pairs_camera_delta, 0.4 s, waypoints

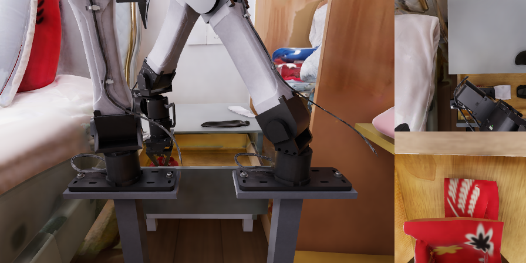R -97 94 704, 4 94 33, 1 -33 94, 55. L -181 -279 628, 5 66 75, 100 0 -7, 92. Camera 594, -3 -94 -35

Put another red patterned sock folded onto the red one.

R: position x=-9 y=+11 z=+13 rotation rx=+0.7 ry=+0.7 rz=+1.3 grip=-5 | L: position x=+0 y=+0 z=+0 rotation rx=+0.0 ry=-0.1 rz=+0.2 grip=+1
